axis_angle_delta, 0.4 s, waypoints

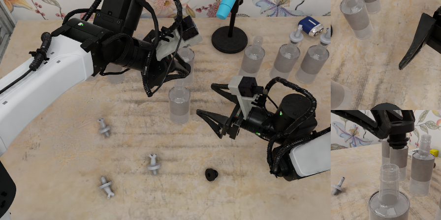R 370 -63 131, 46 89 0, 89 -46 1, 73. L 405 0 203, 25 -71 -65, -96 -27 -8, 27. Camera -8 0 705, 52 5 -85, 3 -100 -4

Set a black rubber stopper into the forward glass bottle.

right gripper: 7.5
left position: -0.6 0.5 -1.2; rotation: 0.45 0.89 0.08 3.4; gripper: 0.8
